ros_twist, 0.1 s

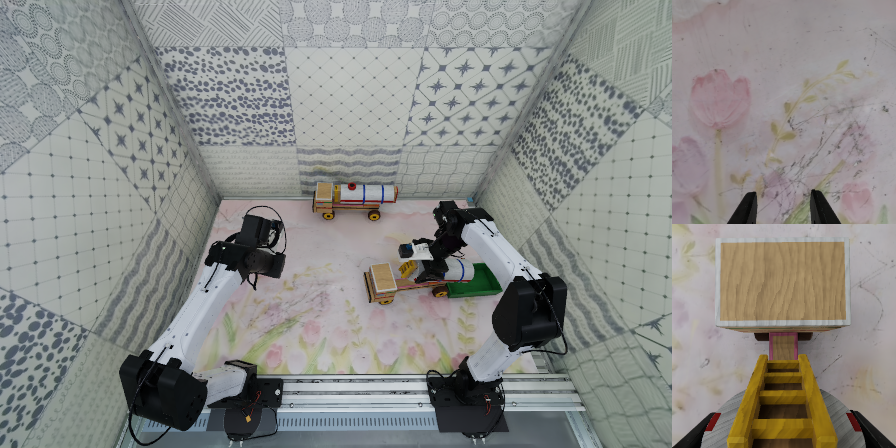R 302 -188 162, -5 46 -89, 99 12 1, 76. L 297 230 204, 45 -14 -88, -28 -96 1, 33. Camera -112 59 894, 63 -1 -78, -1 -100 0

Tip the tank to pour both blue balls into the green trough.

right_twist: {linear: {x: -0.005, y: 0.000, z: -0.001}, angular: {x: 0.00, y: 0.00, z: 0.00}}
right_gripper: {position: 0.035}
left_twist: {linear: {x: 0.000, y: 0.000, z: 0.000}, angular: {x: 0.00, y: 0.00, z: 0.00}}
left_gripper: {position: 0.034}
